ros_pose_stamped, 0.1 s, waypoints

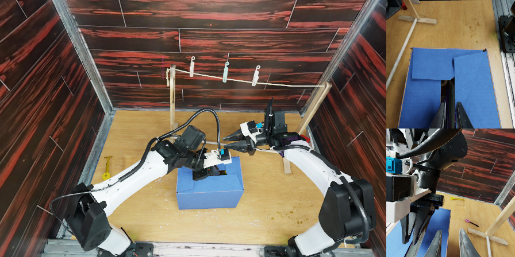R 313 -54 300, -14 99 -8, 98 15 16, 24. L 241 -19 223, 7 -70 -71, -100 -6 -5, 16. Camera -101 53 893, 63 2 -78, 3 -100 0
right_pose: {position: {x: 0.3126, y: -0.0538, z: 0.2999}, orientation: {x: -0.436, y: -0.593, z: -0.485, w: 0.472}}
right_gripper: {position: 0.0237}
left_pose: {position: {x: 0.2411, y: -0.0193, z: 0.2228}, orientation: {x: 0.666, y: -0.641, z: 0.291, w: 0.246}}
left_gripper: {position: 0.0156}

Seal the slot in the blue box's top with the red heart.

right_pose: {position: {x: 0.3153, y: -0.0701, z: 0.2857}, orientation: {x: -0.484, y: -0.578, z: -0.470, w: 0.459}}
right_gripper: {position: 0.0243}
left_pose: {position: {x: 0.2341, y: -0.0072, z: 0.2304}, orientation: {x: 0.666, y: -0.640, z: 0.292, w: 0.248}}
left_gripper: {position: 0.0166}
